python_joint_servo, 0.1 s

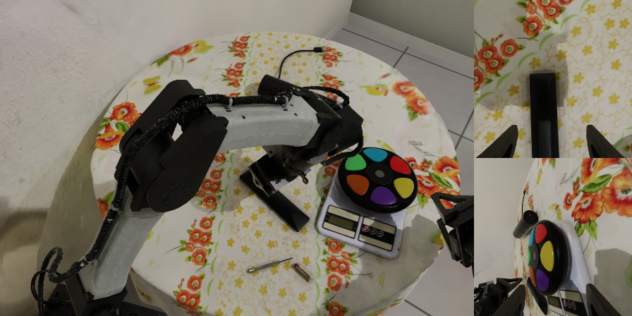R joints -23 76 22 14 -45 42, 319 -274 97, 77 44 -45, -23 -48 -85, 60. L joints -44 124 97 -65 -26 -98, 345 46 64, 29 35 -89, 80 -60 3, 69. Camera -120 -2 719, 59 15 -80, 26 -97 0
right.servo_j([-0.396, 1.324, 0.382, 0.248, -0.785, 0.734])
right.gripper.move(0.060)
left.servo_j([-0.761, 2.160, 1.688, -1.134, -0.462, -1.705])
left.gripper.move(0.069)

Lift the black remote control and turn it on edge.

right.servo_j([-0.314, 1.293, 0.611, -0.193, -0.493, 0.410])
left.servo_j([-0.763, 2.208, 1.683, -1.150, -0.514, -1.768])
left.gripper.move(0.070)
